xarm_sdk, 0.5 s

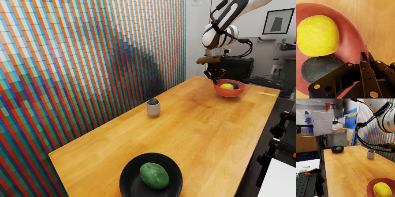R 594 -169 78, -16 0 -99, 98 10 -16, 5. Camera 188 685 424, 71 -55 -44, -64 -76 -8
arm.set_servo_cartesian([593.9, -169.4, 77.7, -171.1, -1.0, 95.5])
arm.set_gripper_position(53)

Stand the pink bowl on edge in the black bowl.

arm.set_servo_cartesian([570.4, -102.2, 105.9, -173.5, -0.3, 104.5])
arm.set_gripper_position(2)
